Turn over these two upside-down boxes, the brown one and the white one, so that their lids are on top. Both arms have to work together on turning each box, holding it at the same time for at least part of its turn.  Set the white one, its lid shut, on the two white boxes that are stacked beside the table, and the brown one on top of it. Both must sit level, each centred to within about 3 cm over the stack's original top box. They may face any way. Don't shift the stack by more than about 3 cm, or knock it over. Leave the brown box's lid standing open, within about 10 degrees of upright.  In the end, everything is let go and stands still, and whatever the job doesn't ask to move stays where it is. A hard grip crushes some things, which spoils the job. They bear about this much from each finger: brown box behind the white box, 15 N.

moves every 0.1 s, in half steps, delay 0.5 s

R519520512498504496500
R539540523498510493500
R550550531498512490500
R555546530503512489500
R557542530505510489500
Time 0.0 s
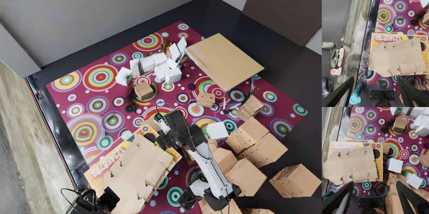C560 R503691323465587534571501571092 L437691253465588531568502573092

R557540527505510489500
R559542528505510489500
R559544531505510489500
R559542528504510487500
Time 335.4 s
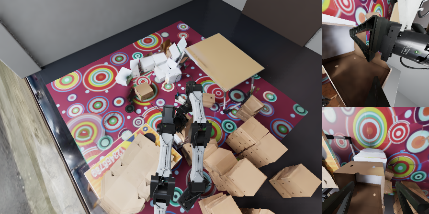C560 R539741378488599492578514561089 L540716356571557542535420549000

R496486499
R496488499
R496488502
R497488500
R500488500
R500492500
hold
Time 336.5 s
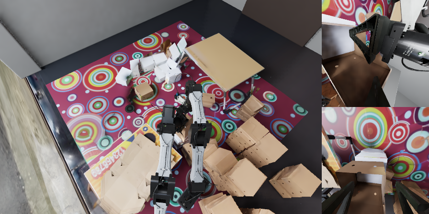C560 R538740377488599493578514561089 L540716356571557542535420549000

R500506497
R501506499
R500506497
R501504499
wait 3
R500516494496500499500
R498530487493498499500
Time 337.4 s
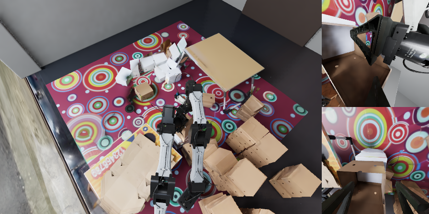C560 R538739377488599493578513561089 L540716356571557542535420549000

R497538483493498499500
R495534487
R494522492
R493514496
R496504499
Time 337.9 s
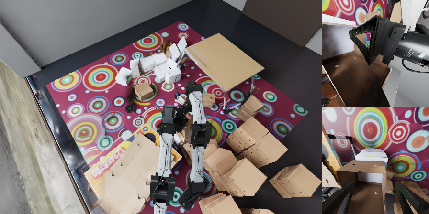C560 R538741376489599491578514561089 L540716356571557542535420549000

R496502502
R495502506
R493498510 L500498500
R490498510
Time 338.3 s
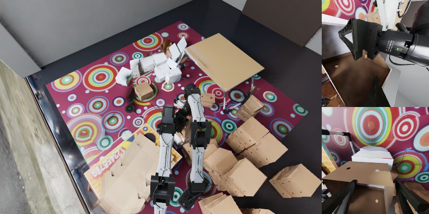C560 R538749374489599488578516561089 L540716356571557542535420549000

R490496513 L500496500
R491498516 L501496499
R493498519 L503494497
R494500521 L501494496
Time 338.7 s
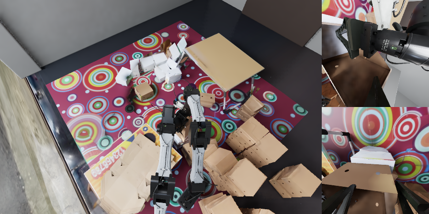C560 R537751374489599488577516561089 L540716356571557542535420549000

R492504520 L503494494
R491510516 L504494493
R492516512 L504496496
R495520509 L503496497
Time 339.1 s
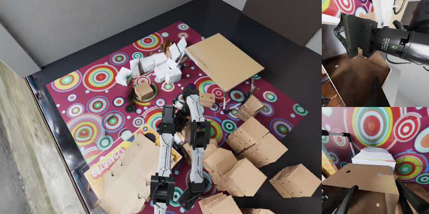C560 R536750374489599489577516562089 L540716356571557542535420549000

R497520509 L504498498
R497520509 L504498498
R497520509 L504498498
R497518506 L504498498
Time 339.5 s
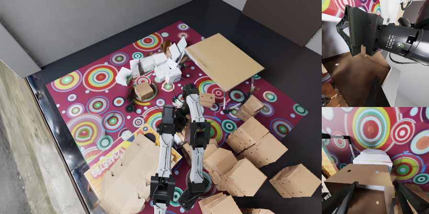C560 R535748376489599492577514562089 L540716355571557542535420549000

R497512503 L503498497
R497504503
hold
hold
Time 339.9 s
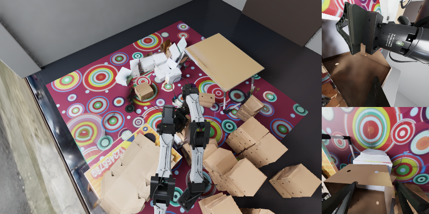C560 R535749377489599491577514562089 L540716355571556542534420549000

hold
hold
hold
hold
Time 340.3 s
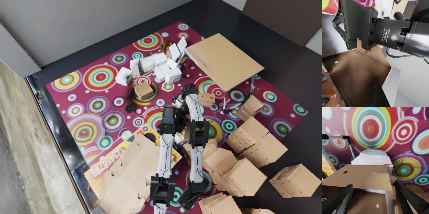C560 R535751377489599490578515561089 L540715355571556542534420549000

hold
L501500499
L504498496
L504498493
L505496494
L504496496
hold
L497498506
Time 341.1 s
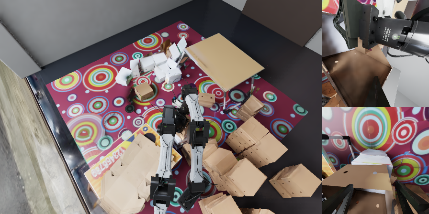C560 R535750377489599490578515561089 L540716354571557542534420549000

L493498513
L492498514
L489496520
L489502523
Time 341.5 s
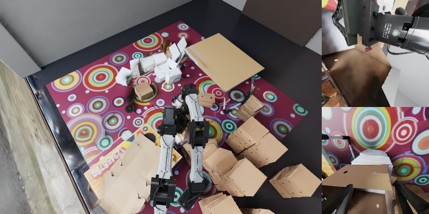C560 R535751377489599490578515561089 L541715353571556542534420549000

L488508527
L489522526
L488532522
L488532519
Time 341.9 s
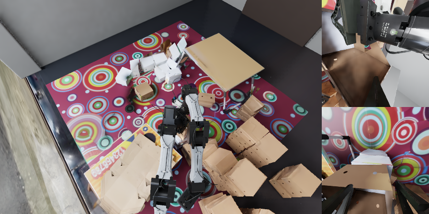C560 R535751377489599490578515561089 L541713353571556542534420549000

L486528517
L488526516
L489526517
L490526513
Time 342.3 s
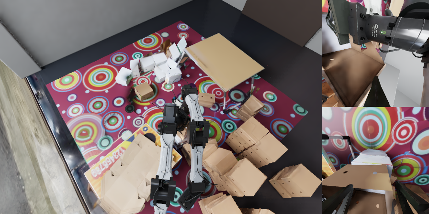C560 R535751377489599490578515561089 L541710355571555543534419547000

L496516507
hold
L503494500
L501494499
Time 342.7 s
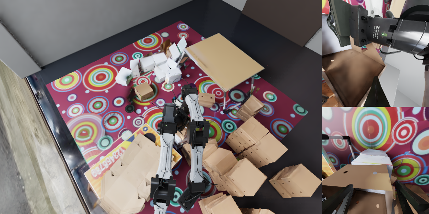C560 R535751377489599490578515561089 L541711356571556543534419548000

hold
hold
R501492499 L477482492
R503486497 L454468484
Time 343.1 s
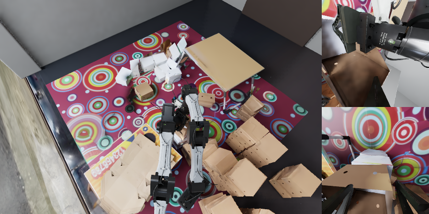C560 R535751377489599490578515561089 L540715357571557542535420549000

R503474500 L436450481
R504464501 L430438478508500500500
R504456507507500501500 L437428468511502500540
R506454508510500501500 L444420458511504500540
R503446523518502504500 L448410451514504500540
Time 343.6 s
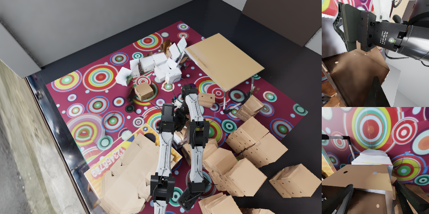C560 R535750377489599490578515561089 L538714356571557540535421551000

R501434540529502508500 L446406449520504499540
R503430555534504513500 L446410446518504501540
R506430566537506519500 L447424439513504501522
R509438575539508520500 L447438442508504500506
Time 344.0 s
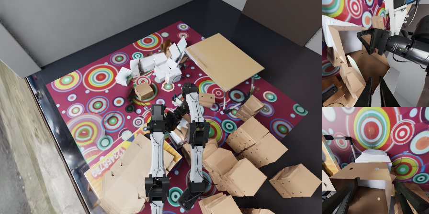C560 R535745377489599491578514562089 L526713353570560539534424555028

R515452577535508522500 L448440445511504500500
R513478551520506516500 L466446463513504501500
R510488545517504514500 L474440464517504502500
R508490544517504514500 L478438462516504501500
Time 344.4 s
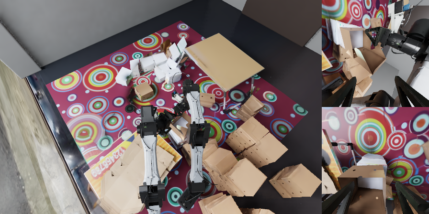C560 R533738383485599502577511563089 L516703345570558541534422553086

R510482548520504514500 L475442460513504501500
R512484534514504511500 L478446471514502502500
R512488531512504511500 L492456482514504502500
R511488529510504510500 L502466486510504501500
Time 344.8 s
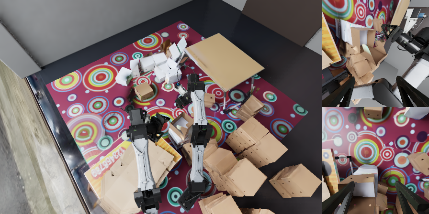C560 R534731394476595520578507562089 L507699339571558540533423554089

R511490529512504508500 L507470487508502500500
R512492522509504508500 L505478491507502501500
R513490521507506507500 L504482490
R515492519507506507500 L504482490
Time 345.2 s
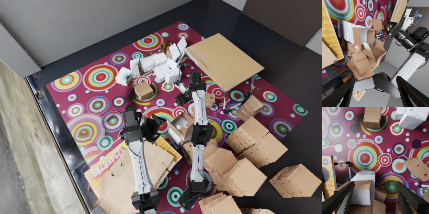C560 R534729400471591528578506562089 L502695335571558541533422553089

R515494519507506507500 L505482491
R515494517506506505500 L504484493
R513500507500506506500 L503492494
R513500507500506503500
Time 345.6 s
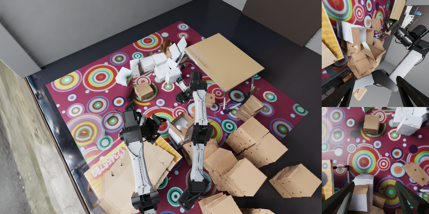C560 R534728404467588534578505562089 L502693335571557541534421551089

R513500504 L501504501
R513498501 L501506501
R514498500 L501506501
R514498500 L501504501
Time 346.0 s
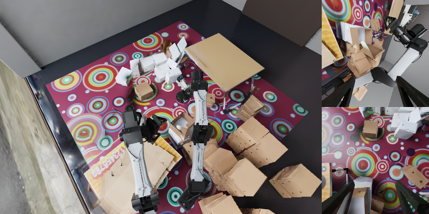C560 R534727407465586537578504562089 L503691334571556542535420549089

R511498500 L500504500
R508500500 L500504500
hold
hold
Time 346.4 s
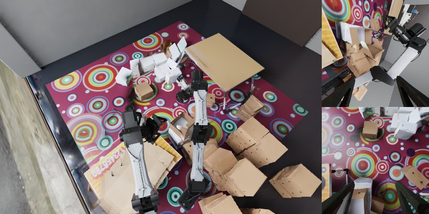C560 R534727407465586538578505562089 L503690333571556542535420548089

hold
R500496500
R500494500
R500492500
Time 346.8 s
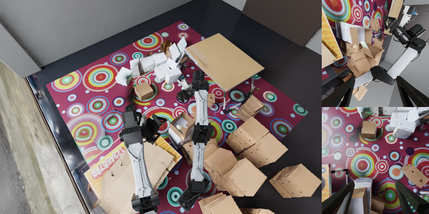C560 R536727407466586538580505560089 L503691333571556542535420548089

R500494500
R500492500
R500494500
R500494500
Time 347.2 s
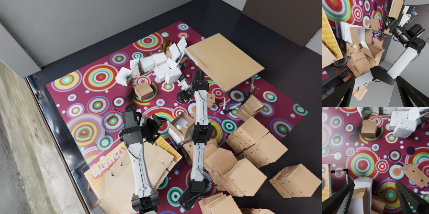C560 R536728407466586537580506560089 L503691333571556542535420549089

R500494500
R500494500
R500494500
R500494500
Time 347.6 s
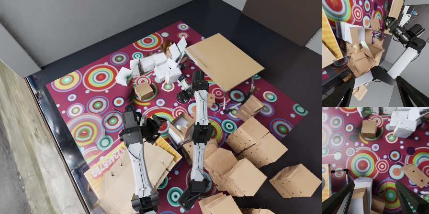C560 R536728407466586537580506560089 L503691333571556542535420549089

R500494500
R500494500
R500494500
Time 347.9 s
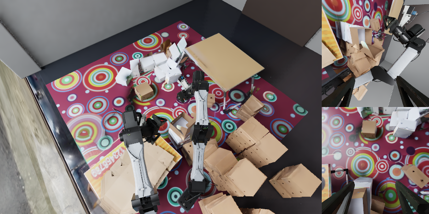C560 R536728407466586538580506560089 L503691333571556542535420549089

done
